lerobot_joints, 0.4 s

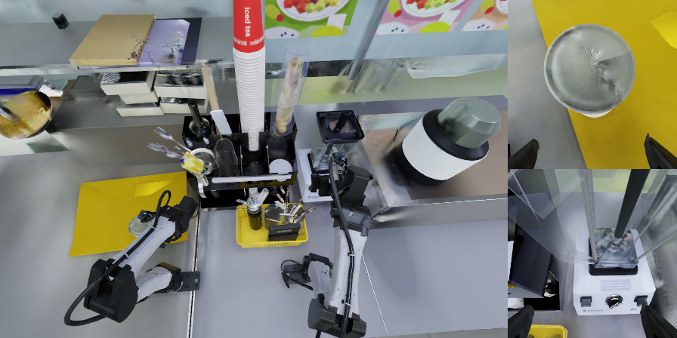R joints -20 53 66 -49 -15 -11, 278 -322 318, 83 -2 -56, -2 -100 1, 92. L joints -21 71 41 -66 -44 -94, 187 321 118, 19 68 -71, 95 -32 -6, 92. Camera -85 -48 974, 53 -3 -85, -6 -100 -1
{"right_j1.pos": -19.7, "right_j2.pos": 53.3, "right_j3.pos": 66.0, "right_j4.pos": -48.7, "right_j5.pos": -14.5, "right_j6.pos": -10.7, "right_grip.pos": 100, "left_j1.pos": -21.3, "left_j2.pos": 71.5, "left_j3.pos": 41.3, "left_j4.pos": -66.2, "left_j5.pos": -43.8, "left_j6.pos": -93.6, "left_grip.pos": 100}

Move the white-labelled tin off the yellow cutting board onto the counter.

{"right_j1.pos": -19.7, "right_j2.pos": 53.3, "right_j3.pos": 66.0, "right_j4.pos": -48.7, "right_j5.pos": -14.5, "right_j6.pos": -10.7, "right_grip.pos": 100, "left_j1.pos": -20.8, "left_j2.pos": 74.2, "left_j3.pos": 35.9, "left_j4.pos": -58.3, "left_j5.pos": -47.3, "left_j6.pos": -97.4, "left_grip.pos": 100}
